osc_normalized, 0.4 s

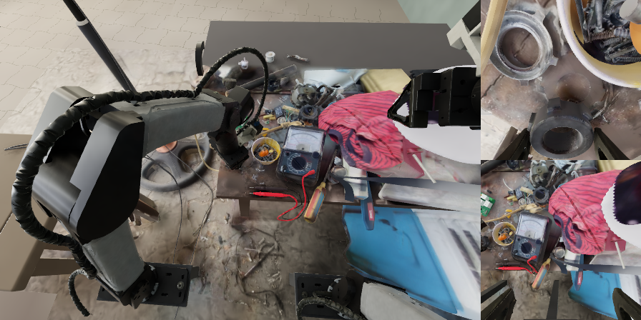R 279 -274 323, 49 0 -87, 1 -100 1, 93. L 337 48 27, 6 -6 -100, -74 -67 0, 60. Camera 61 -4 564, 45 5 -89, 6 -100 -2

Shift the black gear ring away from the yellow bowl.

[0.000, 0.000, 0.000, 0.000, 0.000, 0.000, -1.00, 0.000, -0.001, 0.019, 0.008, -0.003, -0.009, -0.61]
